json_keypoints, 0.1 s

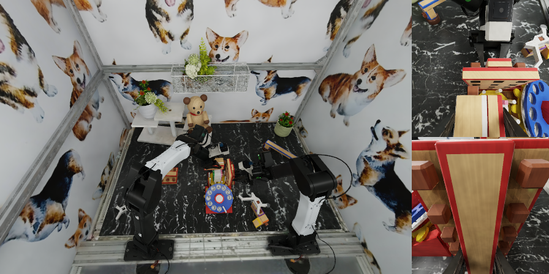R 304 -84 66, -1 97 -26, 100 1 0, 31. L 330 -2 162, 0 -71 -71, -100 0 0, 47. Camera -130 71 884, 65 -2 -76, -3 -100 0
{"right": {"points": [304.9, -199.5, 97.1, 278.6, -83.9, 65.8, 329.8, -83.5, 65.9]}, "left": {"points": [329.7, 82.9, 247.3, 296.0, -2.0, 162.5, 363.3, -1.8, 162.3]}}

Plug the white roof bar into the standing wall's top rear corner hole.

{"right": {"points": [305.0, -199.6, 97.0, 294.3, -83.8, 65.7, 314.3, -83.7, 65.8]}, "left": {"points": [329.8, 80.1, 239.9, 317.7, -4.6, 155.1, 339.8, -4.9, 155.0]}}
